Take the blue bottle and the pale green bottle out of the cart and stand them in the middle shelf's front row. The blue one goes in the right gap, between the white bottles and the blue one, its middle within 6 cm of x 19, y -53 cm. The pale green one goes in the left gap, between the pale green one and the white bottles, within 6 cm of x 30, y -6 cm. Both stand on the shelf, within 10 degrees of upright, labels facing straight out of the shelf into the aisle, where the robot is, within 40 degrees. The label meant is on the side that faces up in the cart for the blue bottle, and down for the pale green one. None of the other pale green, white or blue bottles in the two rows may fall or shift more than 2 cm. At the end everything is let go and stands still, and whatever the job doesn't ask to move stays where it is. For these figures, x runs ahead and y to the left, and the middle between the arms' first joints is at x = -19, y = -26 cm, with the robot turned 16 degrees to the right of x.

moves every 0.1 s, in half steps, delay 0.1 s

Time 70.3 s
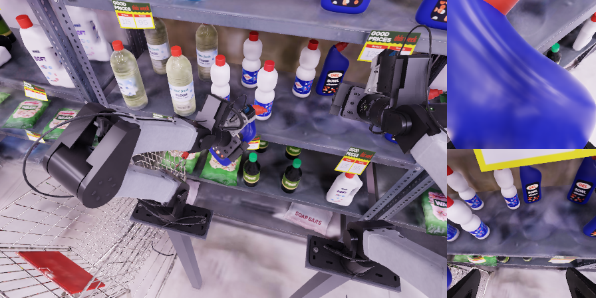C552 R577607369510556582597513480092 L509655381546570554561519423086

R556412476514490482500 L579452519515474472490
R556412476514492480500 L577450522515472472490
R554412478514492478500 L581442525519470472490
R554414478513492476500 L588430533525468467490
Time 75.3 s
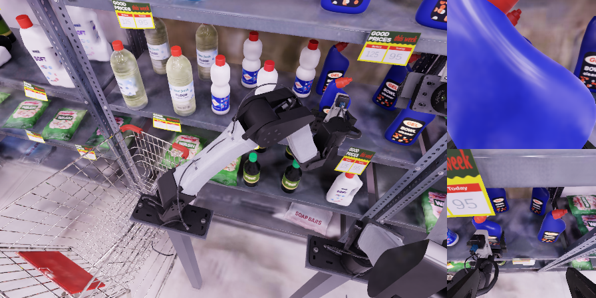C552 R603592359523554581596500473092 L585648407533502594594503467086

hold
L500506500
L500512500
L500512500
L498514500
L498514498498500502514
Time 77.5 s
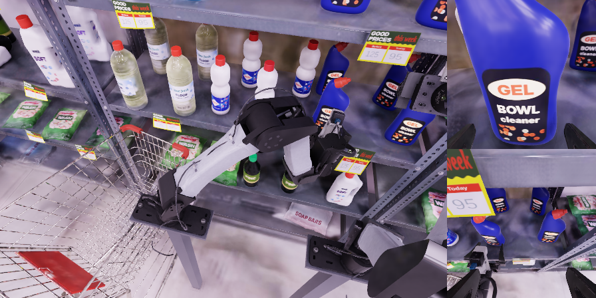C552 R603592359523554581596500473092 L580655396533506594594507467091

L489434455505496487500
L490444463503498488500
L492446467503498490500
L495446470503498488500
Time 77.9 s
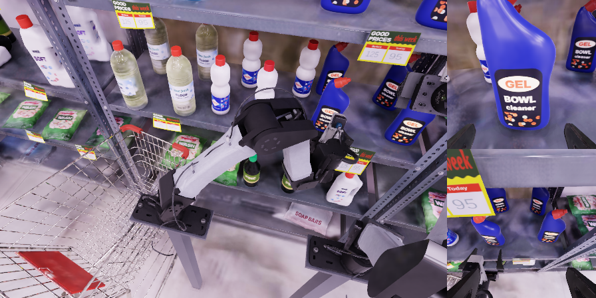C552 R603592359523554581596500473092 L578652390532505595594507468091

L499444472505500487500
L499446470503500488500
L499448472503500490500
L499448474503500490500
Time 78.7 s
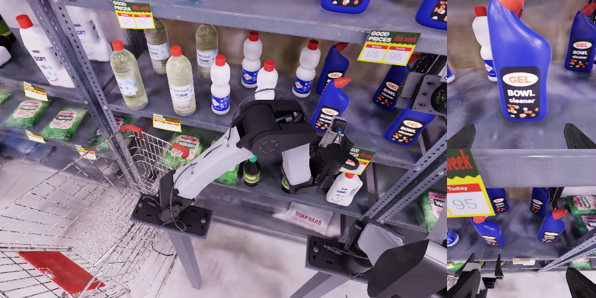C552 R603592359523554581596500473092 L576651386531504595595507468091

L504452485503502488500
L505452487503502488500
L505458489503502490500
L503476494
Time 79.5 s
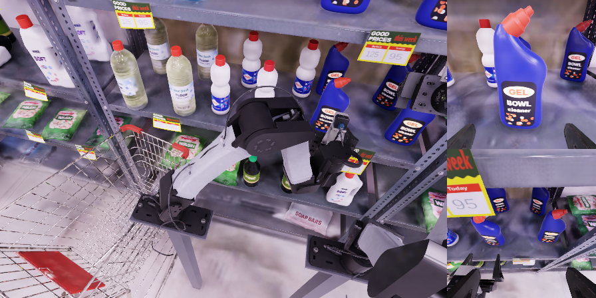C552 R603592359523554581596500473092 L577644384532501595595501468091

hold
hold
hold
hold
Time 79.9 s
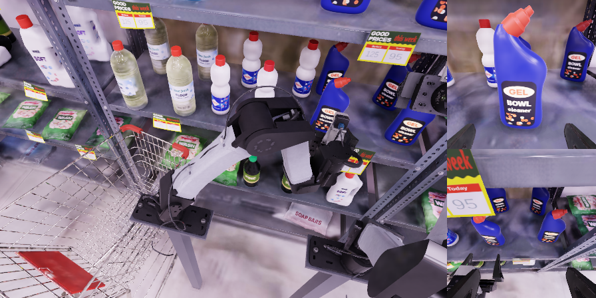C552 R603592359523554581596500473092 L577644384532501595595502468091

hold
hold
hold
hold
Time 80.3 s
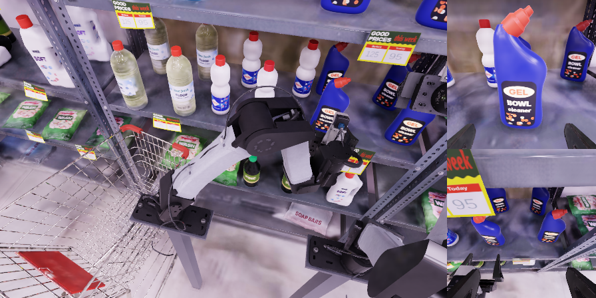C552 R603592359523554581596500473092 L577644384532501595595502468091

hold
hold
hold
hold
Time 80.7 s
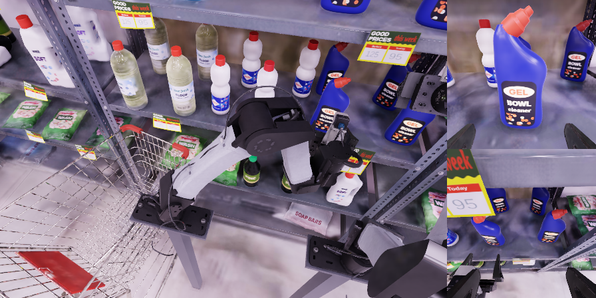C552 R603592359523554581596500473092 L577644384532501595595502468091

done
